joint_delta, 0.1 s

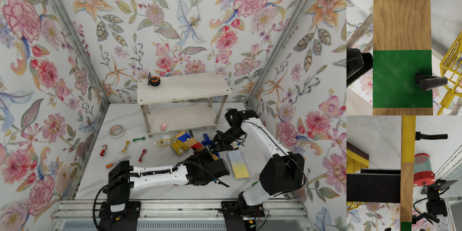R joints 9 92 81 -87 -38 89, 232 -163 189, -21 60 -78, -98 -16 13, 23. L joints -79 107 91 -44 -52 83, 215 -99 211, 84 -15 -53, -22 78 -58, 46. Camera -110 31 878, 64 1 -77, 0 -100 -1

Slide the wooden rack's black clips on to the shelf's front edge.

R475460531517534508501 L508448430557504456455
